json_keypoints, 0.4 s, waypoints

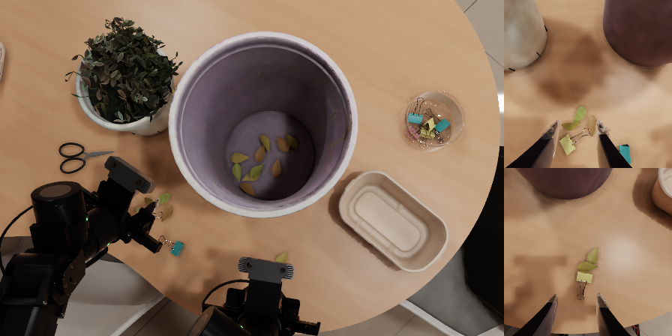R 356 50 99, 44 -3 -90, -12 -99 -3, 38. L 497 258 103, 47 -31 -83, -53 -85 2, 35. Camera 452 13 857, 13 9 -99, 4 -100 -8
{"right": {"points": [302.9, 53.3, 207.0, 359.0, 78.8, 100.0, 352.0, 21.4, 98.4]}, "left": {"points": [440.6, 295.7, 202.2, 482.5, 235.2, 103.5, 511.3, 281.7, 102.4]}}

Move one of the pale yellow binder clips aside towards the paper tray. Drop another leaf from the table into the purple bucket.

{"right": {"points": [318.9, 64.6, 161.8, 366.6, 78.9, 48.8, 352.4, 22.4, 50.7]}, "left": {"points": [453.1, 293.5, 152.6, 489.1, 236.4, 49.9, 517.8, 281.4, 48.8]}}
